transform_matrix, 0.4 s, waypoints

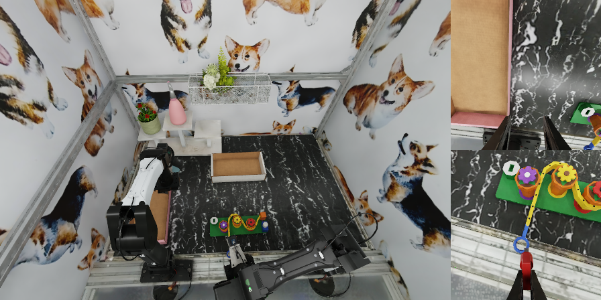R 16 36 100, 55 16 -82, 29 -96 1, 7. L 282 302 154, 1 0 -100, 17 -99 0, 33. Camera -121 78 895, 65 -3 -76, -4 -100 0
right matrix: 0.782 0.286 0.554 0.016 0.237 -0.958 0.160 0.036 0.577 0.006 -0.817 0.100; gripper: 0.007
left matrix: 0.986 0.169 0.009 0.282 0.169 -0.986 -0.003 0.302 0.009 0.005 -1.000 0.154; gripper: 0.033

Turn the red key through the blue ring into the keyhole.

right matrix: 0.782 0.285 0.555 0.026 0.232 -0.959 0.166 0.047 0.579 -0.002 -0.815 0.095; gripper: 0.000
left matrix: 0.986 0.166 0.000 0.281 0.166 -0.986 -0.003 0.302 0.000 0.003 -1.000 0.153
